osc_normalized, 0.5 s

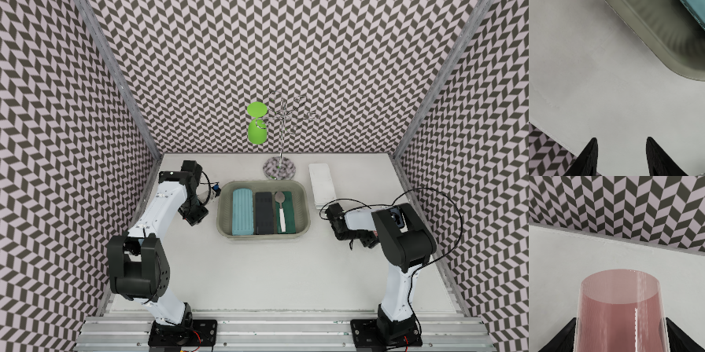R 326 -371 43, 24 -91 -35, -96 -26 3, 68. L 327 303 129, 12 9 -99, -69 -71 -15, 42. Camera -117 57 897, 63 0 -77, 0 -100 0

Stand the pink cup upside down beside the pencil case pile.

[0.158, 0.112, 0.139, 0.576, -0.016, -0.137, -0.30, 0.000, 0.000, 0.000, 0.000, 0.000, 0.000, 0.10]
